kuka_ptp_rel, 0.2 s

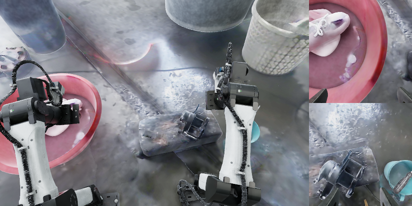R joints -18 74 93 -79 -5 -10, 273 -300 310, 50 -7 -86, -11 -99 2, 54. L joints 13 77 98 -84 6 12, 275 272 316, 46 0 -89, -2 -100 0, 94. Camera -96 -39 907, 55 -4 -84, -11 -99 -3

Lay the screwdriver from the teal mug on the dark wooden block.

R: PTP_REL {A1 -9.00, A2 -4.82, A3 -10.63, A4 9.05, A5 1.37, A6 4.03}
R: GRIP(51.9)
